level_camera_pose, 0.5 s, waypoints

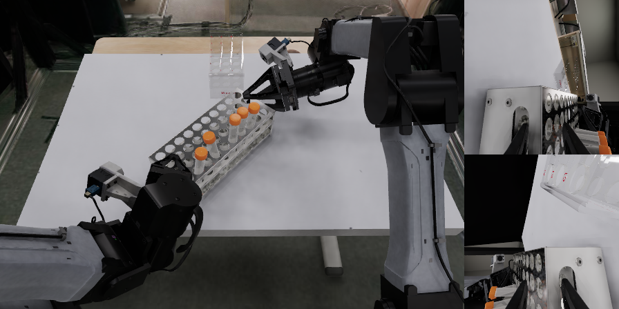R 41 497 494, -95 30 -12, 26 93 28, 36. L -104 495 322, -2 37 93, 31 -88 36, 37. Camera 570, 0 82 58, 100 0 0
R510624373405530488526593528036 L474624330498537593531412536037

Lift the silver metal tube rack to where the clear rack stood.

R510624374405530488526592528031 L474624330498537593531412536032
